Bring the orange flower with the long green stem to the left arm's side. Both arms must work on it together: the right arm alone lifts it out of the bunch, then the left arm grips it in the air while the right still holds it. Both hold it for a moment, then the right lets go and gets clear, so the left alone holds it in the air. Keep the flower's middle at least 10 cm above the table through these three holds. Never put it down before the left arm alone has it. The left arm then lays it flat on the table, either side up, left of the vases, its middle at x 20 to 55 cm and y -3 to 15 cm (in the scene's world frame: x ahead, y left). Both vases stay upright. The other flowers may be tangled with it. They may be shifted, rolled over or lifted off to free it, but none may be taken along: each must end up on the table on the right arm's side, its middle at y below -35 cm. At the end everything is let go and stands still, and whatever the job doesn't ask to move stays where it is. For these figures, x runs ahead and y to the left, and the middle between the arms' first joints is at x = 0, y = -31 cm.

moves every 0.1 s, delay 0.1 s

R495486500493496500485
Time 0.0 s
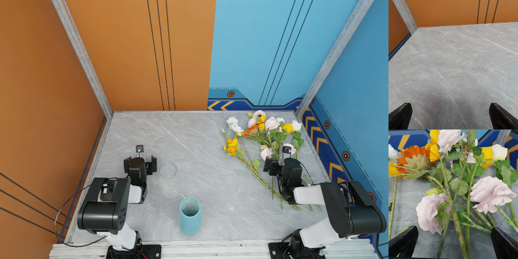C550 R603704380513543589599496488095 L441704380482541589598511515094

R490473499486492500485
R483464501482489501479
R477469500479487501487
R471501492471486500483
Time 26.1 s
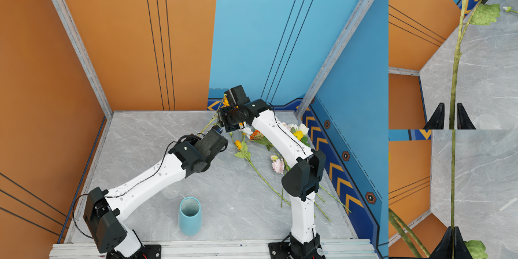C550 R530665402465580548529559424003 L501654367486558580568564465016

L502505501498501498500
L502504501499501498484
L502504501499501498484
L502503501
L501503502
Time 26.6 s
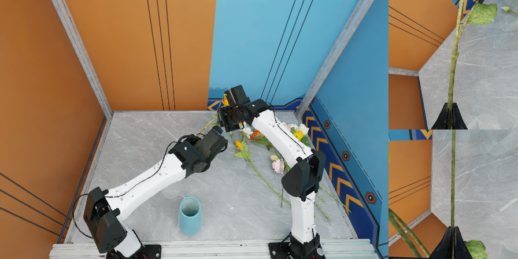C550 R530665402464580549529559425003 L501654367487559580568564464005

L501503502
L501502502
L501502502
L501502502
L501502502
L501502502
L501502502
L501502501
hold
R499501498
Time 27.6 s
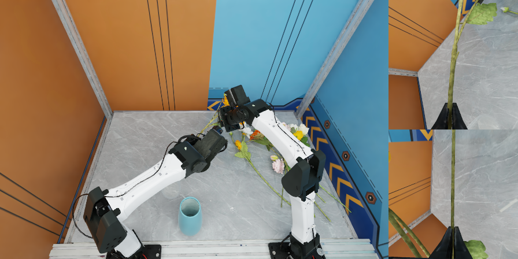C550 R530665402465580549529559425003 L501655367488559580568563463005

R499501498
R499501498
R499501498
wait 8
R499500499500500501524
R499500499500500501524
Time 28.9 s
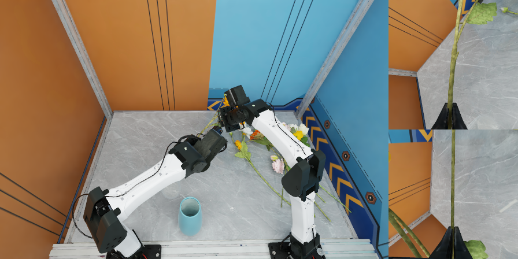C550 R530666402466580549529559424006 L501655367488560579568563463005

R500499500500500500518
R502496503 L501498500
R503495504503500499500 L501498500
R503494505504500498500 L501498500
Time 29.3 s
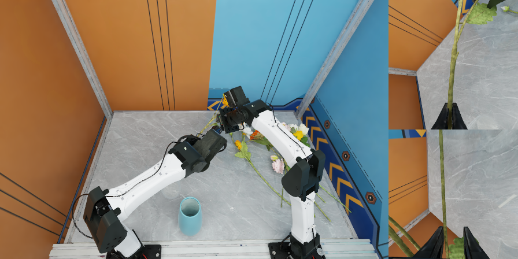C550 R529667401463581546528556422026 L501656367488560579569563464005

R507485499504501498500 L501498500
R512475494504501498500 L501498500
R519465487505501498500 L501497500
R525453481506500498500 L501497500
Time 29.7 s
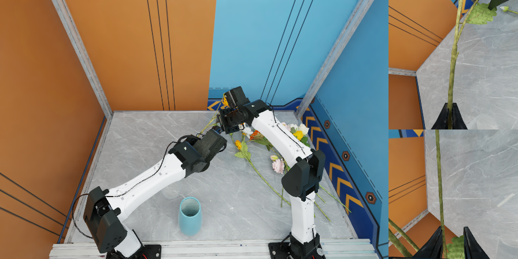C550 R530667399463582544528555421026 L501656367488560579569562463005

R527450480506500499500 L500497500
R534456482506500498517 L500497500
R543467487506500498517 L499497500
R549475489505500497510 L499497501
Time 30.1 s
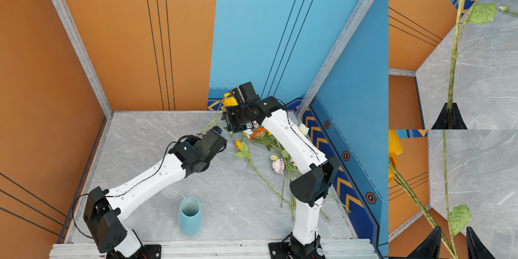C550 R535656393462581545527556422038 L501656367488560579569562463004

R551481488504500496518 L490497501500498497497
R548482489505498496518 L481497501500496494497
R547485489505498496510 L473498500499495492497
R533488493505497496500 L465495499499493488497
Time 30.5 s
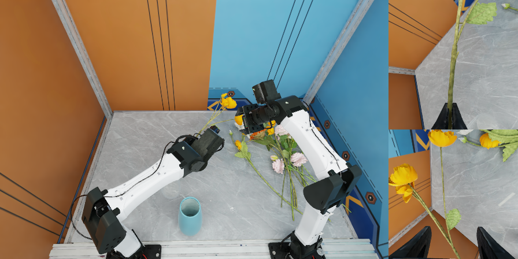C550 R550651389463581546525556421059 L498657367487562578570561463004

R519490497505497497500 L462494499499493485497
R508492500505497497500 L463495499499493484497
R505495501504497497500 L464497499499493483497
R506494502504498496500 L465498499499494483497
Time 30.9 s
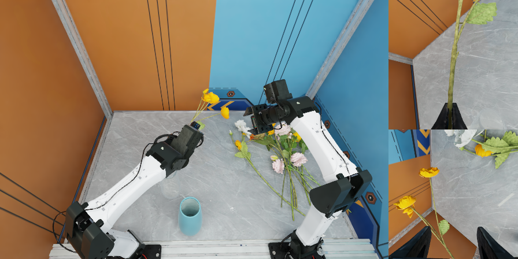C550 R556650388463581546525557422060 L482657367487565575582550471004

R507494502505499496500 L467499500499495483497
R507494502505499496500 L467498500499495483497
R507493503505499496500 L468497500499495482497
R507493503505499496500 L471498500499496483497
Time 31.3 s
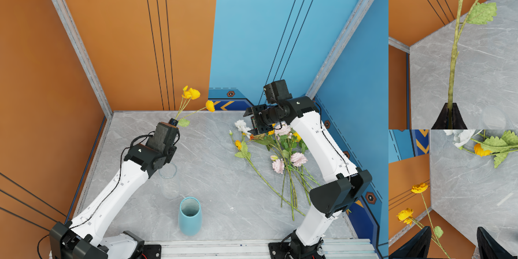C550 R556650387463581545526556421060 L467657367489568572591536480004

R507493503505499496500 L470498500499496483497
R507493503505499497500 L470499501499497482497
R507493504505499497500 L471498501499497483497
R507493504505499497500 L472500500499498483497
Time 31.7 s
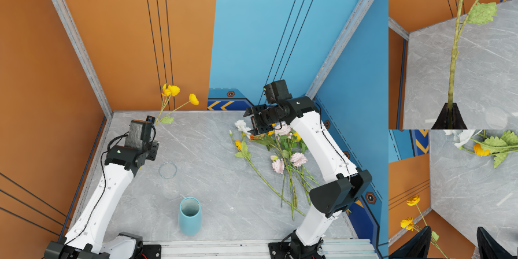C550 R556650387462581545526556421060 L455658367491571570597522490004

R506493503505499496500 L473501499499499483497
R506493503505499496500 L475503498499499484497
R507493503505499496500 L483514493499500486497
R508493504506500496500 L492526489499502487497
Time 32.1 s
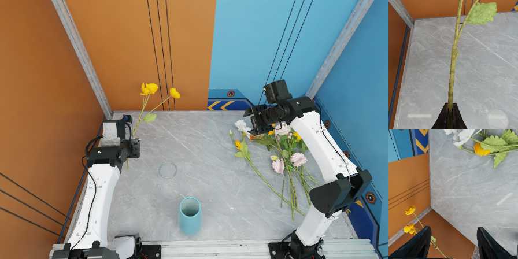C550 R556650387462581545526556421060 L439660366495573568600504502004

R507492504506500496500 L496535487500502488497
R507493504506500496500 L498532489502501489497
R507492504506500496500 L498528492505501490497
R507492504506500497500 L499526494506501491497
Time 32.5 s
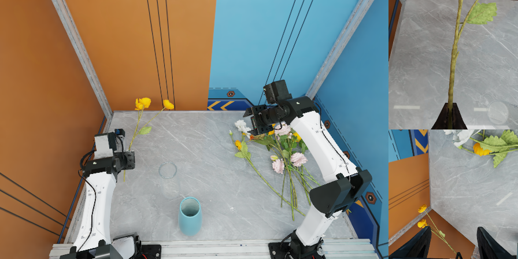C550 R556651387462581545526556421060 L437674360501578563600494505004

R507492504506500497500 L501514499506502494497
R507491504506500497500 L501515499506501494497
R507490505506500497500 L499517499507501494497
R507490505506500497500 L497528493505499492497
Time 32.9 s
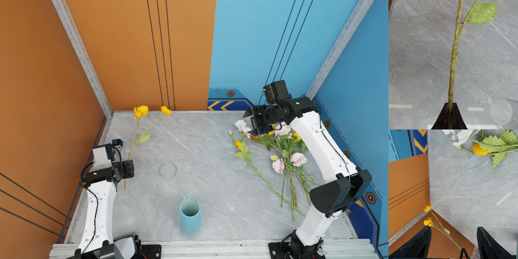C550 R556651387462581544526555421060 L435684356505577563599487508004

R507490505506500497500 L499519496504500494497
R507490505506500497500 L500517498505501494497
R507490505506500497500 L499518499507501494497
R506490504506499497500 L496528494506499492497
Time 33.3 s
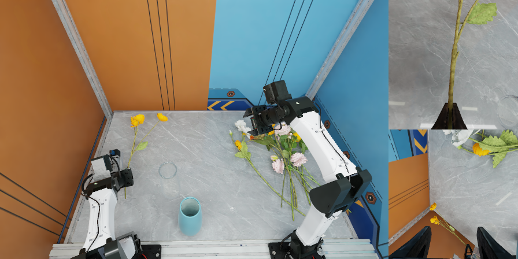C550 R556651387462581544527555421060 L433694352506578563597481513004

R504490503506499498500 L500520497505501494497
R503491503505500498500 L501519502505502496497
R503492504504501498500 L502518506506504497497
R503494504504501498500 L502524504505503497497
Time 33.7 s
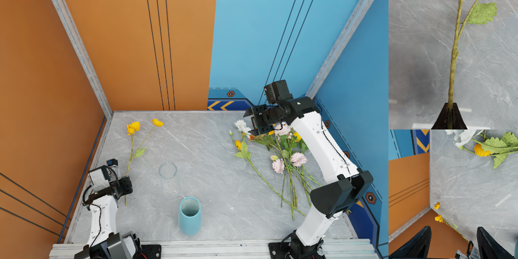C550 R556650387463581546528557423060 L432705348508577563595475517004

R503494504504501499500 L501523502504503497497
R503495504503501499500 L501510506506504499497
R503495504503501499500 L501506508507504500497
R503495504503501499500 L502505509506504500497
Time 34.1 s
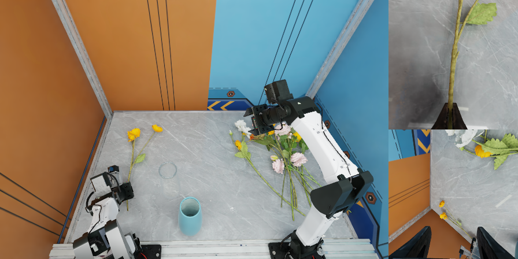C550 R556650387463581546528557423060 L431713347509577563594473519004

R502495504503501499500 L503507507505504500497
R502495504503501499500 L504507506504504499497
R502495504503501499500 L504505505504504500497
R503495504503501499500 L504506504503504499497
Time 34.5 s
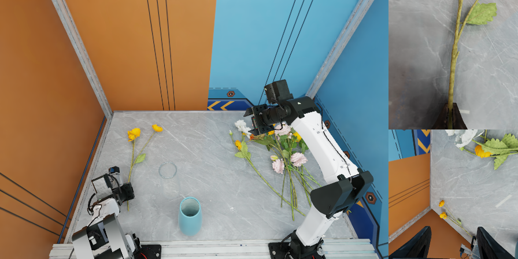C550 R556650387463581546528557423060 L431716348509576564595473518004

R503495504503501499500 L504507503503504499497
R502495504 L504508502502504499497
R501495503 L504506501502504499497
R501495503 L505505499500504499497
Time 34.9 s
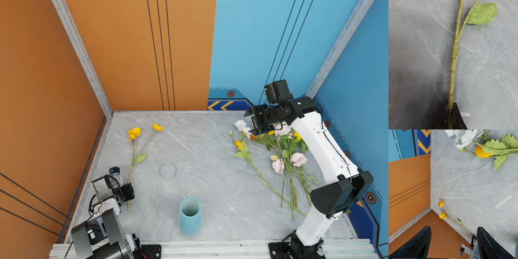C550 R556650387463581546528557423060 L431717349509574567595473517004

R501495503 L506505498499503499497
R502495503 L506505497499503499497
R502495503 L506505497499503498497
R501496503 L505505497499503498497
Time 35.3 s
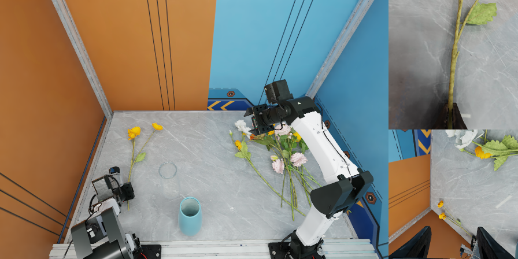C550 R556650387464581547528557423060 L431717349509573567595473517004

R501496502 L506505497499503498497
R501496502 L506505497499503498497
R501496502 L506505497498503498497
R501496502 L506505496498503498497
R501496502 L506505497498503498497
R501496502 L506505497498503498497
R501496502 L506505497498503498497
R501496502 L506505496498503498497
R501496501 L506505497498503498497
R500497501 L506505496498503498497
R500498500 L506505496498503498497
L506505496498503498497
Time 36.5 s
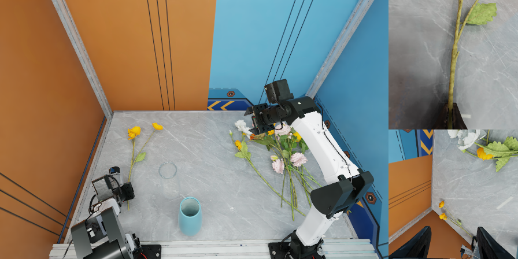C550 R557649388464580548528558424060 L431717349509573567595473516004

L506505496498503498497
L506505496498503498497
L506505496498502498497
L505505496498502498497
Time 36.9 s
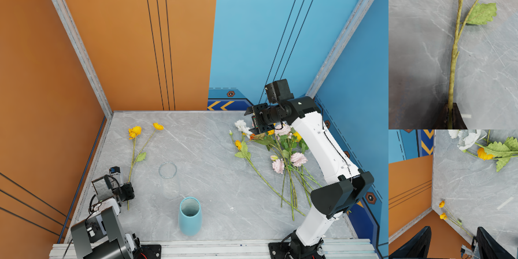C550 R557649388464580548528559424060 L431717350510573568595473515004

L504505496
L504505496
L504505496497500498497
L504505495497500498497
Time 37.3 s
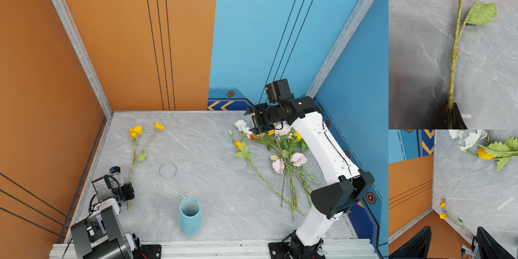C550 R557648388464580549528559424060 L431717350511573568595473514004

L503505495497500499497
L503505495497500499527
L503505495497500498527
L501506495497499499519
L497508493495497501500
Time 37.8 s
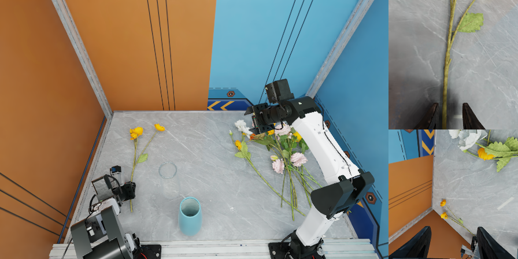C550 R557648388464580549528559424060 L433716351514571569595470510029

L497509493495497501500
L497509493495497501500
L496499489495497501500
L496489485495497501500
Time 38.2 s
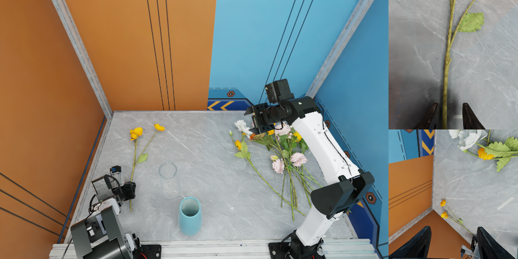C550 R557648388464580549528559424060 L433716350514571569595470510030

L495473482495497501513
L494458484497498502513
L494444489499499502535
L497441489498500501528
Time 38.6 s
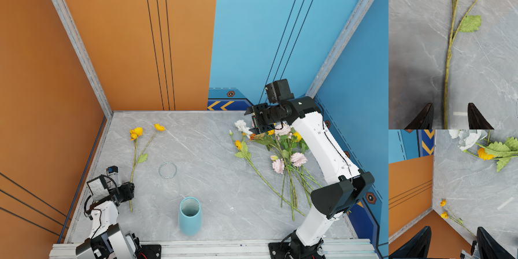C550 R557648388464580549528559424060 L431705346511572568595473514055

L502461489496500499515
L505481490496500497500
L506497491496500497500
L504498495
